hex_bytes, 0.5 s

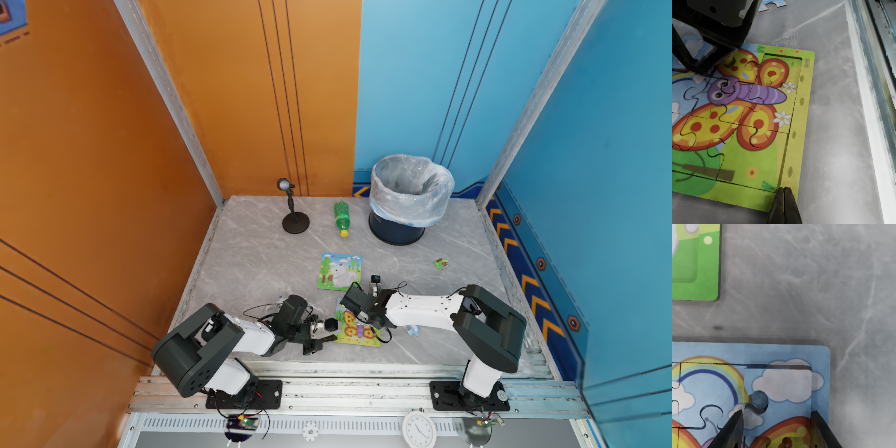R 108 874 350, 4 91 42, 99 0 -10, 39. L -14 878 271, 81 58 5, 6 0 -100, 0. Camera 897, 0 77 64, 100 1 0

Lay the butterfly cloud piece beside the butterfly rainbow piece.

7FB7FB7FF7F080A7FC6A98007FD800800800800FFF
